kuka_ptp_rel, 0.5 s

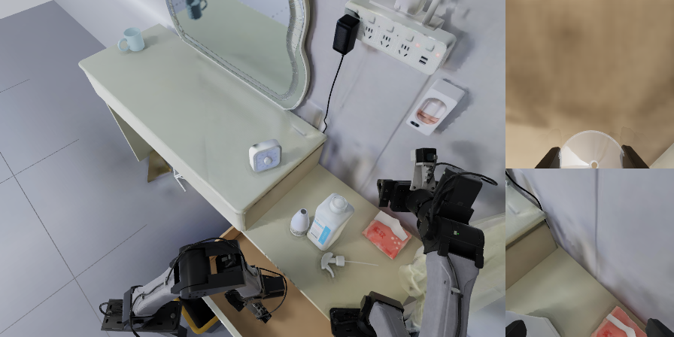R joints -20 52 64 -49 -16 -10, 275 -350 299, 81 3 -58, 1 -100 -3, 92. L joints -77 132 56 -24 -12 53, 100 54 -138, 18 21 -96, -75 66 1, 46. Camera -117 -2 932, 56 2 -83, 3 -100 0

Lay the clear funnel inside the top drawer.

L: PTP_REL {A1 -0.03, A2 0.60, A3 -0.15, A4 0.75, A5 0.02, A6 0.11}
L: GRIP(43.1)
